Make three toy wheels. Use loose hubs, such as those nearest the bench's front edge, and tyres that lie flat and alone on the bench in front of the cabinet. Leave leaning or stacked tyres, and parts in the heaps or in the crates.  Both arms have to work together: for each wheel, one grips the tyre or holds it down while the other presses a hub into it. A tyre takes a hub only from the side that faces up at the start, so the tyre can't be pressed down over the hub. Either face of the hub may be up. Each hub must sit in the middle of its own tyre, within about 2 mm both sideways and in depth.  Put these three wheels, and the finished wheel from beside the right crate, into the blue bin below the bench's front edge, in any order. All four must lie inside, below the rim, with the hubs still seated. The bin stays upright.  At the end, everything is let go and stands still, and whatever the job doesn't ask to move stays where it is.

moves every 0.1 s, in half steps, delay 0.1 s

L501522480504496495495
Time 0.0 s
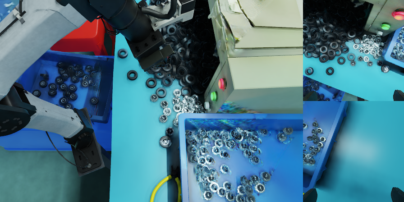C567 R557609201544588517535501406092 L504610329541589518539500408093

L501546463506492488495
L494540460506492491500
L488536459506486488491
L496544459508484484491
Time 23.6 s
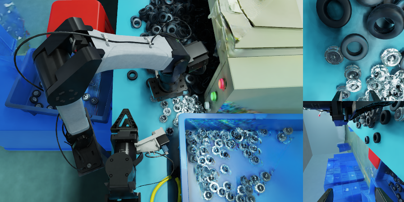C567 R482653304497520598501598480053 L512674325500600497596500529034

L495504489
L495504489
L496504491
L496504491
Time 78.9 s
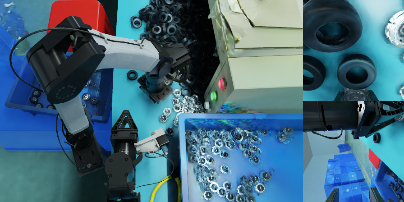C567 R482653304497520598501598480039 L502684330499600499565500424030

L500502500498500501484
L500500500498500501491
L500500500500502500492
L501500502500502500492
L496470505
L495438506
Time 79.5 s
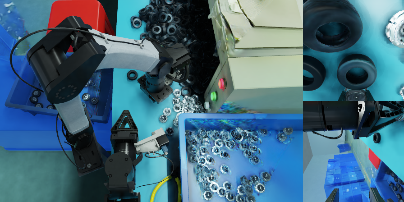C567 R482653304497520598501598480039 L501684329498600498565500424022

L487420534502490496490
L489412561509478489490
L474430582512468486490
L463454583511466488490
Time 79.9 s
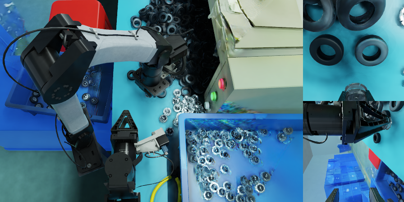C567 R482653304497520598501598480039 L496675334495600495572501430022

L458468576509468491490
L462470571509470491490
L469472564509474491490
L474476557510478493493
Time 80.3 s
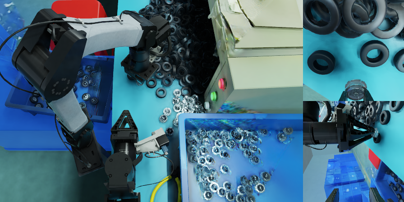C567 R482653304497520598501598480039 L488674343497600496584500445013

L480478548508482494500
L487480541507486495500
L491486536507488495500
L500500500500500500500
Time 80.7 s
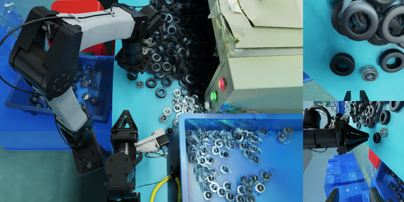C567 R482653304497520598501598480039 L485674348498600496588500452012

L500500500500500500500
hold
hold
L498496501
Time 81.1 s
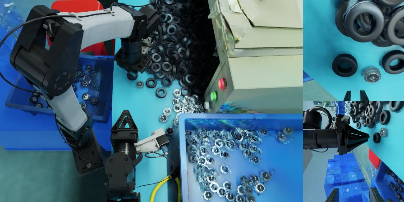C567 R482653304497520598501598480039 L485674348497600496588500452012

L498496501
L500496500502510499500
L502496499502522499500
L505496497502536499505
L505498494502546499505
L507498493500554497500
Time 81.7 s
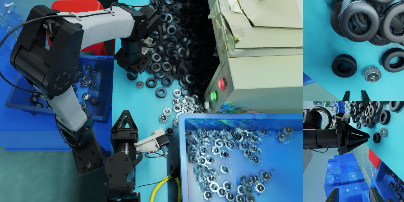C567 R482653304497520598501598480039 L485674348497600496582500442017

L509498491500558497500
L509498491502560496500
L510498490503560498500
L509496491503560498506
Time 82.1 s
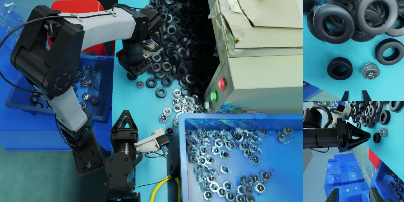C567 R482653304497520598501598480039 L486675346497600495560498420018

L510494493505560497506
L508492494505558497506
L510492493505560497500
L510490493505560497500
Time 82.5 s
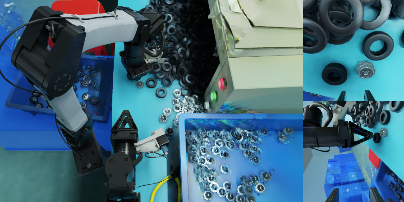C567 R482653304497520598501598480039 L487675345497600495540497408025

L510490493504560495500
L509490496505560494505
L509488496505560494505
L511488495507560495500
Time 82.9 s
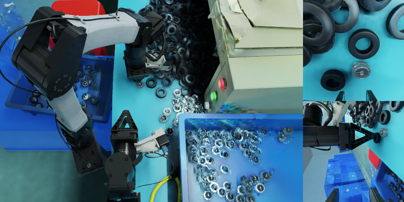C567 R482653304497520598501598480039 L487676344496600496513496401029

L511488495507560495500
L509488496507556495500
L508488497505550494500
L506488498507536495500
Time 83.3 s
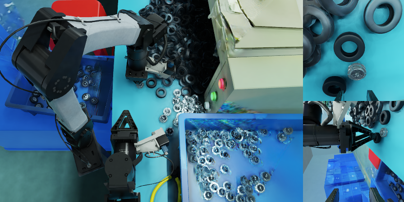C567 R482653304497520598501598480039 L488676344497600496487496401029

L506488498507522495500
L506488498507514495500
L506488501507508495500
L506488501505506497500
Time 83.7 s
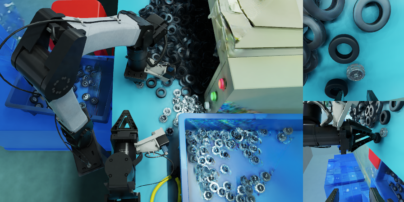C567 R482653304497520598501598480039 L489676343497600497479496402029

L506488501505506497500
L503490500505504497500
L503492500
hold
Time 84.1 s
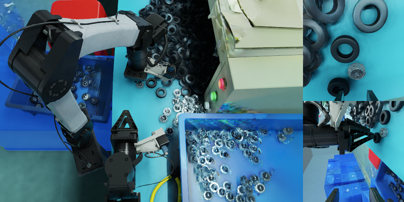C567 R482653304497520598501598480039 L489674343499600499477499403029

hold
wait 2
L500516500
L500528497
L498530494
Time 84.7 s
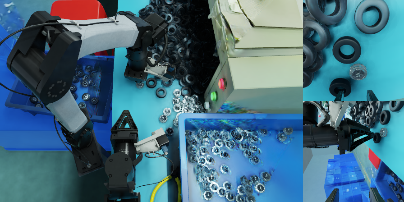C567 R482653304497520598501598480039 L490676344500600501477501403029

L497530492
L498530494495500503500
L497532492493500505500
L497532492493498505500
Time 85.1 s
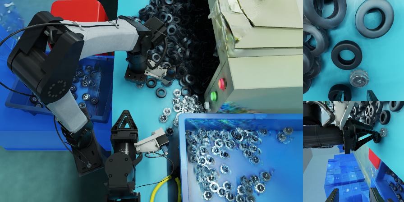C567 R482653304497520598501598480039 L490679344500600502476502403029

L497532492493498505500
L495532493493498505500
L495532493493498505500
L495526493493498505500
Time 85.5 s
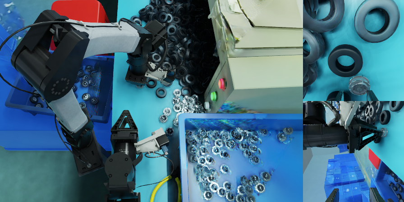C567 R482653304497520598501598480039 L490681344500600501476501403029

L495518493495498503500
L495516493495498503500
L495514493495498503500
L497514495495498503500
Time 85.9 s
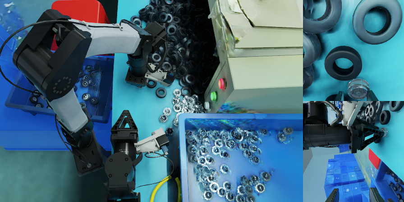C567 R482653304497520598501598480039 L490682343500600501476501403029

L497514495
L497512495
L498506497
hold
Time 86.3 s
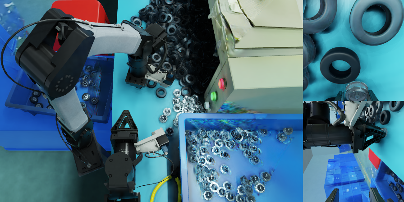C567 R482653304497520598501598480039 L489683343499600499476499403029

hold
hold
hold
hold
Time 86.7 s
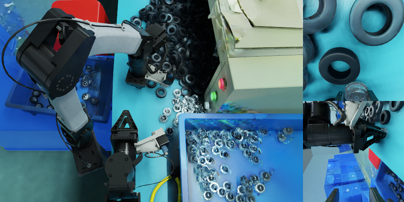C567 R482653304497520598501598480039 L489684343498600499477499403029

L500500500500500500484
L502500499500500500484
L500500500500500500491
L500500500500500500492
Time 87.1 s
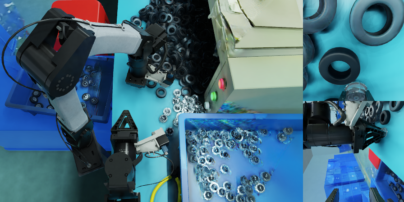C567 R482653304497520598501598480039 L489684343498600499477499403022

L500500500500502500492
L500472503
L498444504
L500432514502492496490
L509424537510482490490
L508438539512468489490
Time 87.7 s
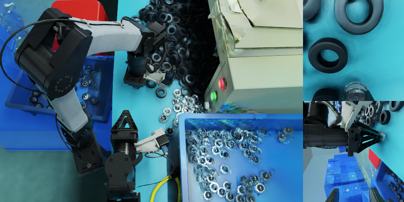C567 R482653304497520598501598480039 L488677342495600495480494402022

L504452537510458490490
L499462533510450493490
L497464534510448493490
L495466535510446493490
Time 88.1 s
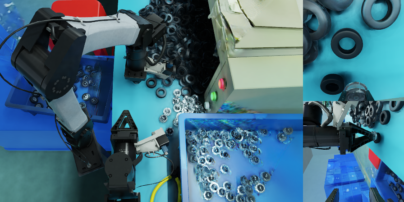C567 R482653304497520598501598480039 L487675344495600495499495400022

L494468536510446493490
L494472536510446493490
L494474536508444494490
L494474536508444494490
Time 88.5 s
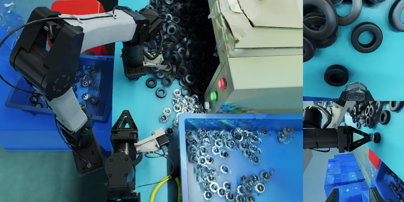C567 R482653304497520598501598480039 L485675346496600496524497403022

L495476535508444494490
L495482531507446495490
L495484531507446495490
L496490530507458495490
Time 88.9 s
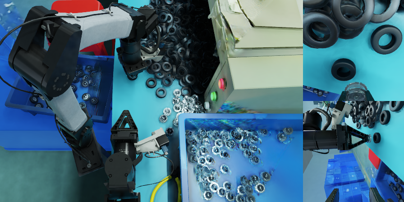C567 R482653304497520598501598480039 L483674348497600496548498412022

L496494530507470495490
L497498527505480497490
L494502526505486497490
L495502523503488498490
